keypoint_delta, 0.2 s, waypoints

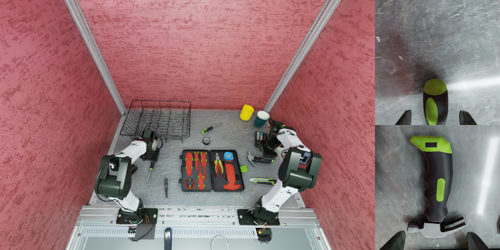R 461 821 424, -1 100 0, -6 0 -100, 65. L -208 863 421, 3 98 17, 99 0 -16, 48. Camera 898, 1 78 62, 100 -1 0

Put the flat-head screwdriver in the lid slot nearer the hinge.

R500500500500500495500500504 L499509494494502494502502490
